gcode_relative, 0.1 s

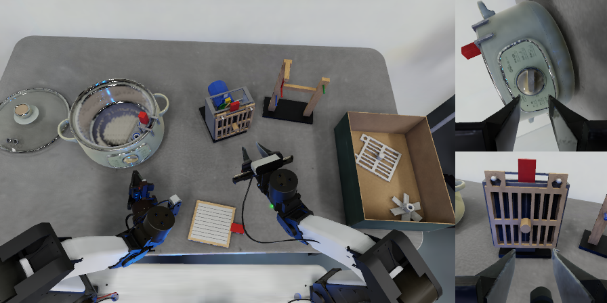R 368 -114 121, 90 34 -28, 35 -94 0, 37. L 290 196 91, 92 35 -18, -28 23 -93, 29. Camera 15 -4 852, 42 -6 -90, -1 -100 6

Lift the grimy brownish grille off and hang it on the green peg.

T1 G91 G1 X6.5 Y3.1 Z-1.1 A0.0 B0.0 C0.0 S36.3
T2 G91 G1 X0.0 Y0.0 Z0.0 A0.0 B0.0 C0.0 S29.9
